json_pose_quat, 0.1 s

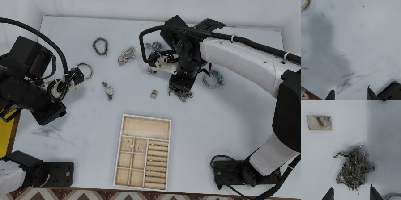R 269 -117 60, -2 2 -100, 91 -41 -2, 40. L 170 233 128, 9 -10 -99, -77 -64 -1, 35. Camera -1 2 702, 32 -3 -95, -1 -100 3
{"right": {"position": [0.269, -0.117, 0.060], "rotation": [0.012, -0.839, -0.544, 0.001], "gripper": 0.040}, "left": {"position": [0.170, 0.233, 0.128], "rotation": [0.025, 0.903, -0.424, 0.063], "gripper": 0.035}}

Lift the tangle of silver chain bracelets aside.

{"right": {"position": [0.275, -0.106, 0.048], "rotation": [0.006, -0.822, -0.569, 0.001]}, "left": {"position": [0.172, 0.245, 0.128], "rotation": [0.028, 0.906, -0.417, 0.066], "gripper": 0.040}}
